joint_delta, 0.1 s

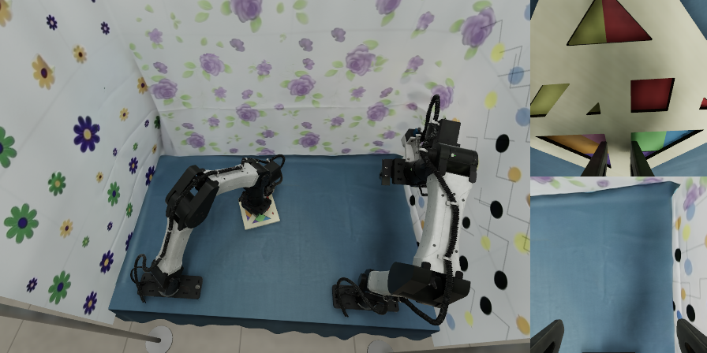R joints -14 76 98 -85 -6 -11, 269 -357 314, 45 0 -89, -2 -100 -1, 94. L joints -41 122 87 -60 2 -10, 275 59 19, -10 3 -99, -51 -86 2, 19. Camera -185 -10 967, 55 4 -83, 6 -100 0

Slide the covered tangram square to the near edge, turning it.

R500500500500500500501 L450506504494484582498
